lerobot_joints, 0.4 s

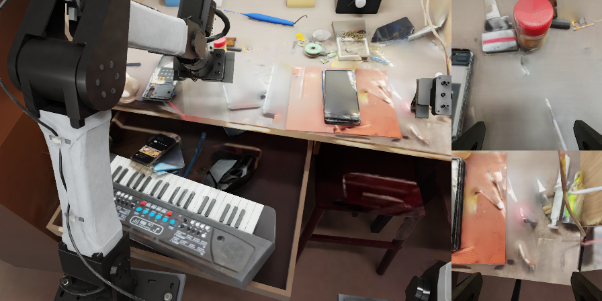R joints -16 92 58 -26 -8 -14, 375 -315 91, 51 0 -86, 0 -100 0, 91. L joints -10 118 77 -13 -6 -8, 505 159 42, 59 0 -81, 0 -100 -1, 91. Camera -85 -5 560, 57 14 -81, 14 -99 -8
{"right_j1.pos": -16.4, "right_j2.pos": 92.0, "right_j3.pos": 57.8, "right_j4.pos": -26.1, "right_j5.pos": -8.1, "right_j6.pos": -14.1, "right_grip.pos": 99, "left_j1.pos": -9.8, "left_j2.pos": 118.2, "left_j3.pos": 76.9, "left_j4.pos": -12.9, "left_j5.pos": -5.9, "left_j6.pos": -7.8, "left_grip.pos": 99}

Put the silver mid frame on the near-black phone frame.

{"right_j1.pos": -16.4, "right_j2.pos": 92.0, "right_j3.pos": 57.8, "right_j4.pos": -26.1, "right_j5.pos": -8.1, "right_j6.pos": -14.1, "right_grip.pos": 100, "left_j1.pos": -0.8, "left_j2.pos": 115.9, "left_j3.pos": 75.7, "left_j4.pos": -11.7, "left_j5.pos": 1.2, "left_j6.pos": 1.4, "left_grip.pos": 100}
